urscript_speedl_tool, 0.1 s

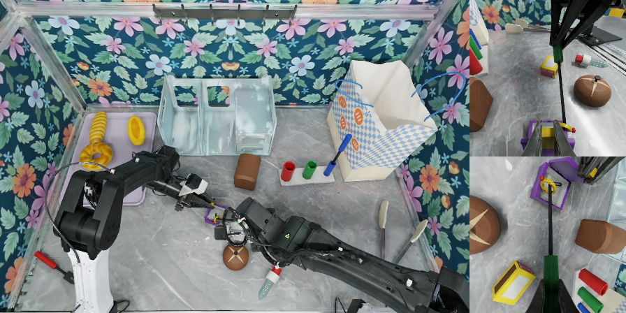R 63 735 249, -17 85 49, -5 -51 86, 14. L -59 765 313, 90 30 -31, -33 0 -95, 13. Camera 853, 1 85 53, 100 -1 0

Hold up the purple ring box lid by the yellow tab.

speedl(in_tool([0.002, 0.001, -0.004, 0.00, 0.00, 0.00]), a=5) # right
rq_move(255) # right
speedl(in_tool([0.021, 0.003, 0.005, -0.01, 0.10, -0.02]), a=5) # left
rq_move(255) # left
